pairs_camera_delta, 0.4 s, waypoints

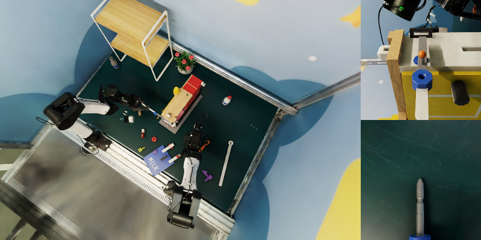R 75 98 991, 8 -30 95, 96 30 1, 13. L -177 -66 882, 94 34 -6, -1 20 98, 10. Camera 1007, 1 -21 -98

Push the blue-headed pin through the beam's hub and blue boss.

R: position x=-1 y=+12 z=-23 rotation rx=-2.8 ry=+1.4 rz=+4.1 grip=-13 | L: rotation rx=-0.1 ry=-0.1 rz=+0.0 grip=-10
